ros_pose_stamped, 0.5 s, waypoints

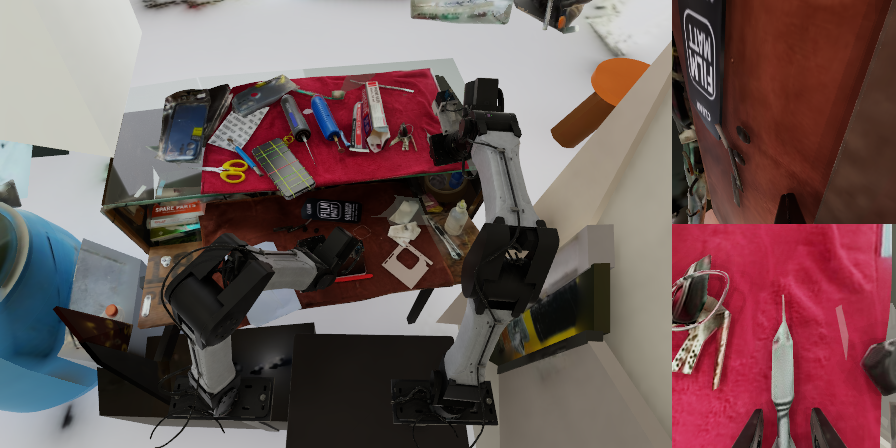R 497 -238 220, 55 14 -82, 26 -97 1, 32. L 347 59 23, 69 20 -70, -67 -21 -71, 0. Camera -105 -11 879, 52 1 -85, 2 -100 0
right_pose: {position: {x: 0.4971, y: -0.2376, z: 0.2195}, orientation: {x: -0.947, y: -0.127, z: -0.294, w: 0.035}}
right_gripper: {position: 0.0324}
left_pose: {position: {x: 0.3467, y: 0.0593, z: 0.0230}, orientation: {x: -0.742, y: 0.548, z: -0.235, w: 0.307}}
left_gripper: {position: 0.0000}

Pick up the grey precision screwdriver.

right_pose: {position: {x: 0.4948, y: -0.2353, z: 0.2127}, orientation: {x: -0.950, y: -0.127, z: -0.282, w: 0.040}}
right_gripper: {position: 0.0067}
left_pose: {position: {x: 0.3253, y: 0.0650, z: 0.0144}, orientation: {x: -0.757, y: 0.543, z: -0.208, w: 0.297}}
